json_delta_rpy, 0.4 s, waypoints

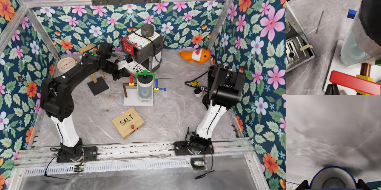R 232 -463 31, -36 -19 -91, 64 -76 -9, 60. L 381 26 180, 13 -69 -71, -98 -19 0, 0. Camera -188 -35 875, 53 -2 -85, -5 -100 -1

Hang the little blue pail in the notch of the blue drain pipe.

{"right": {"position": {"x": 8.9, "y": 16.7, "z": 55.3}, "rotation": {"roll": 6.5, "pitch": -5.1, "yaw": 2.6}, "grip": 0.53}, "left": {"position": {"x": 0.1, "y": 0.0, "z": 0.0}}}
